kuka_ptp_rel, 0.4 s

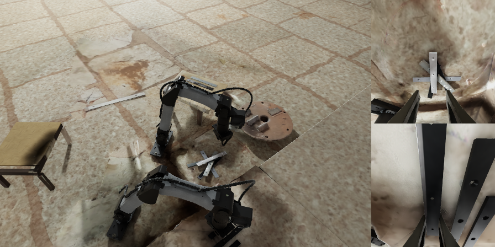R joints 5 123 112 -79 0 -51, 415 -196 115, 0 -1 -100, 83 -56 0, 21. L joints 5 101 84 -70 2 -38, 333 250 129, 5 -4 -100, 68 -73 6, 43. Camera 408 -583 1112, -21 66 -72, 95 31 0

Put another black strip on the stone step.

R: PTP_REL {A1 0.10, A2 0.02, A3 0.21, A4 -0.19, A5 -0.01, A6 0.11}
R: GRIP(0.0)
L: PTP_REL {A1 -0.36, A2 0.65, A3 -2.38, A4 3.02, A5 -0.03, A6 -0.35}
L: GRIP(43.4)
